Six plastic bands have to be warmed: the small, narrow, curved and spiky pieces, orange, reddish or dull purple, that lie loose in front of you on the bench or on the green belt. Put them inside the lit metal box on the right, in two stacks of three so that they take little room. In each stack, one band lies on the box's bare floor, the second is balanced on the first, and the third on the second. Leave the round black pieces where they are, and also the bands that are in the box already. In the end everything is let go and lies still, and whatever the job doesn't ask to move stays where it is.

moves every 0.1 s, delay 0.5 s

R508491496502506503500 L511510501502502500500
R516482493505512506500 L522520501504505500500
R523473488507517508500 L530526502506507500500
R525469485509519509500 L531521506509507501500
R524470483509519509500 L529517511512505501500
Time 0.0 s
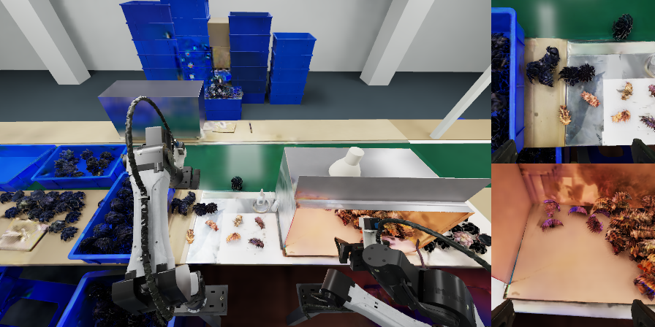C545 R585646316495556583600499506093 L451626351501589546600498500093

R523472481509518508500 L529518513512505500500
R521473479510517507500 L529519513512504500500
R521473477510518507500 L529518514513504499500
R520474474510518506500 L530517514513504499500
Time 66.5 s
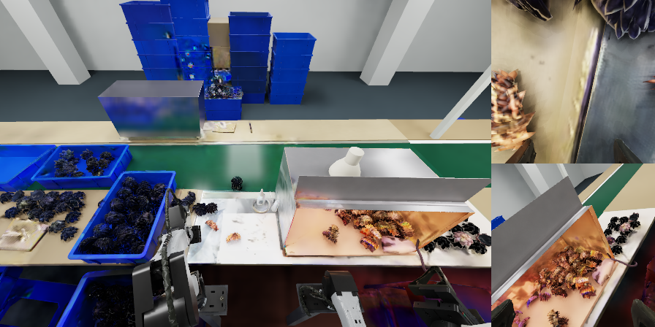C545 R607609275566517573561544435093 L445699339492591542598499520065

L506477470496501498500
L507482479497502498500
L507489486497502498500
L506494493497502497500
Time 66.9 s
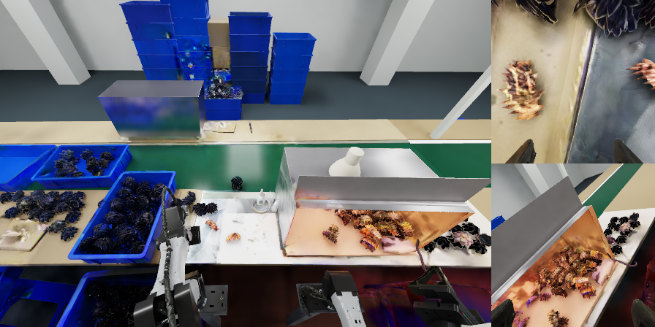C545 R607609275566517573561544435093 L446690334490589544598500520065

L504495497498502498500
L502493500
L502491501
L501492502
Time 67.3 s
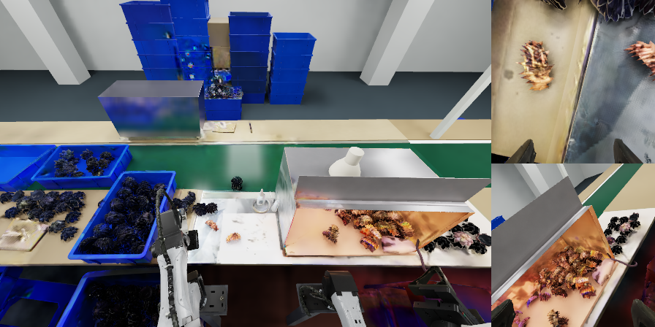C545 R607609275566517573561544435093 L446685328489589544598501521065

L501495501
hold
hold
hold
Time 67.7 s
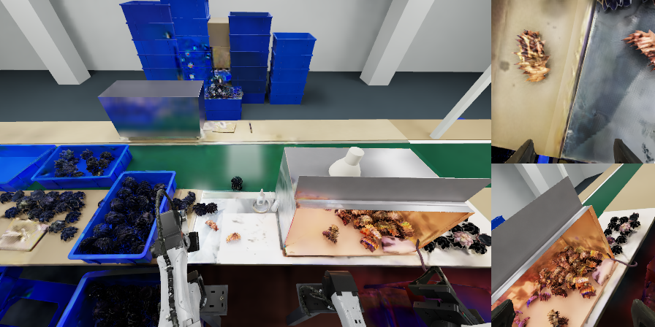C545 R607609275566517573561544435093 L447685327491591541598501520065

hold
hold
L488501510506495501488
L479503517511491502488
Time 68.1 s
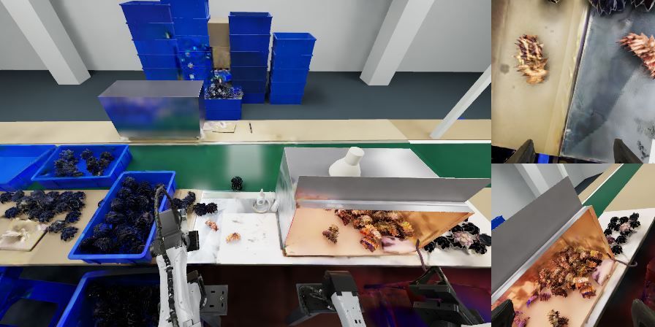C545 R607609275566517573561544435093 L447684327492591541598500519065

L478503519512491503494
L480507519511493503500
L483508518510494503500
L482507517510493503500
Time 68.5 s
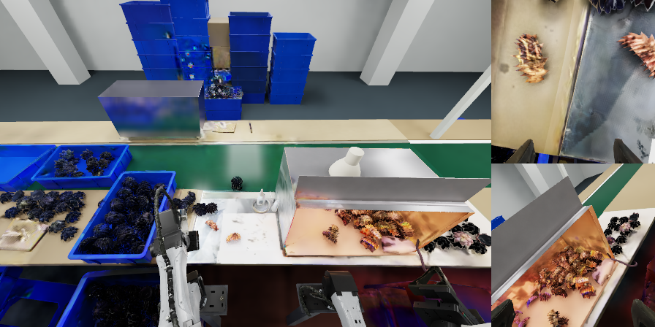C545 R607609275566517573561544435093 L447684327492590542598499520060

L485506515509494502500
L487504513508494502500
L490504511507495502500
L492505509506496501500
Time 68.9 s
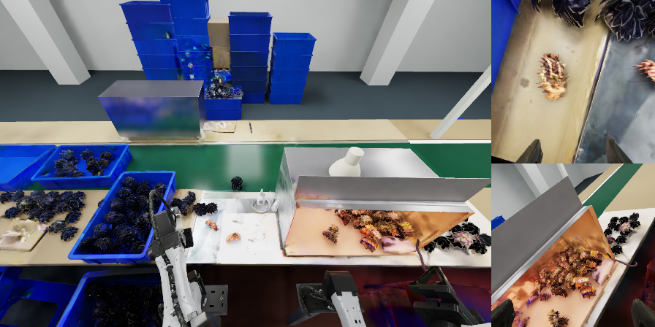C545 R607609275566517573561544435093 L440684332485585550596500529054

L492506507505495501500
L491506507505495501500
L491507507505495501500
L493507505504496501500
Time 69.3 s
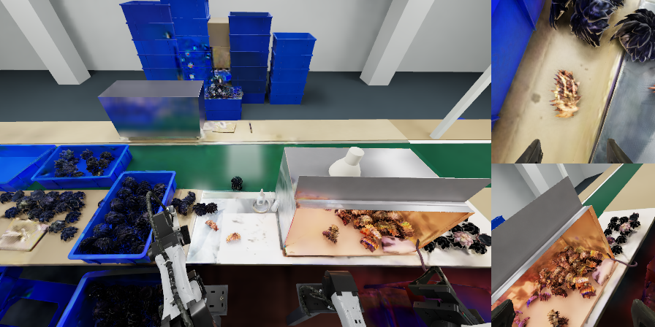C545 R607609275566517573561544435093 L436685335481582554594500533054

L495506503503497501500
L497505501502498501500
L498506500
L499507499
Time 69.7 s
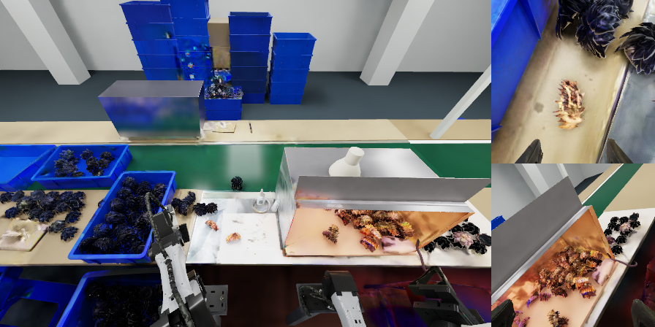C545 R607609275566517573561544435093 L434685337479579557593500536054

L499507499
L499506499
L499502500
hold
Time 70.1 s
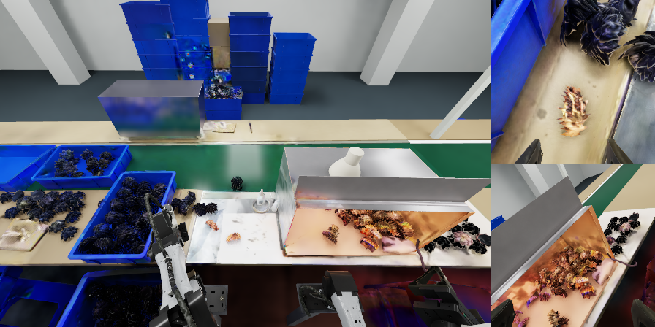C545 R607609275566517573561544435093 L433685338477578558593500537054

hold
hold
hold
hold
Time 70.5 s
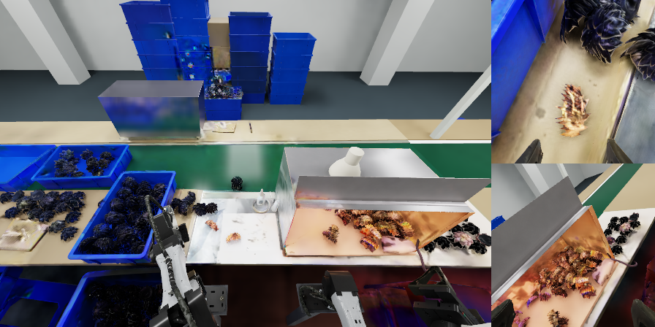C545 R607609275566517573561544435093 L433687338477578559593499538054

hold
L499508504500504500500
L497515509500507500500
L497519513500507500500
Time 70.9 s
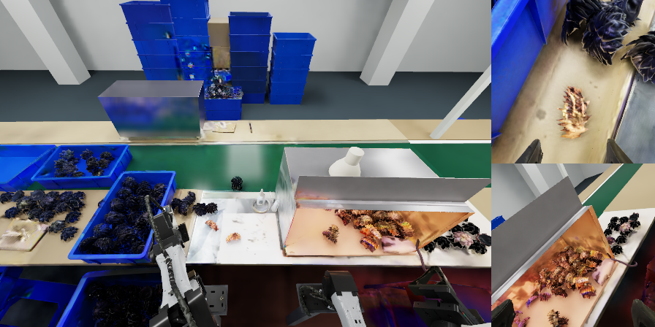C545 R607609275566517573561544435093 L433687338476578559592499538054

L497517516501507500500
L498511518504505501500
L497504519506504502500
L498501515505504502500
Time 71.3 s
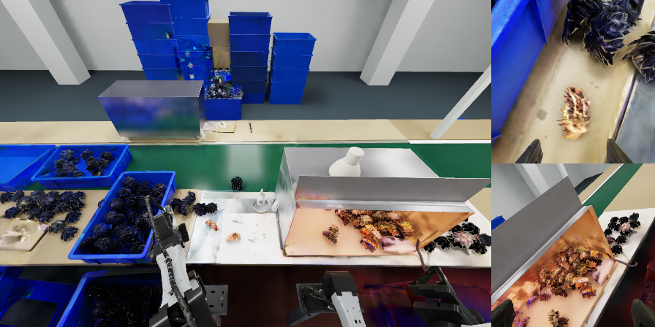C545 R607609275566517573561544435093 L432690339477579557593500537054

L499501513504503501500
L500502512504503501500
L502504510503503500500
L502505509502503500500
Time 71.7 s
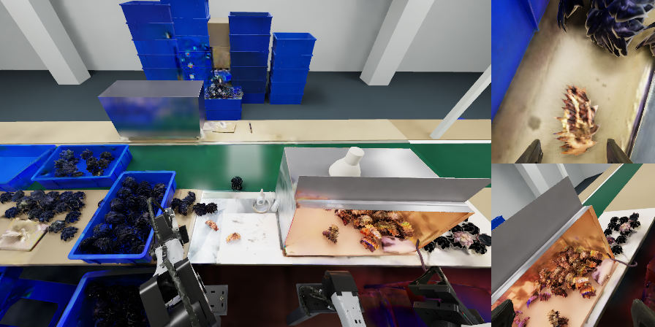C545 R607609275566517573561544435093 L431696341479580556593499536054

L502503509502503500500
L501503509502503500500
L501503508502503500500
L502502506
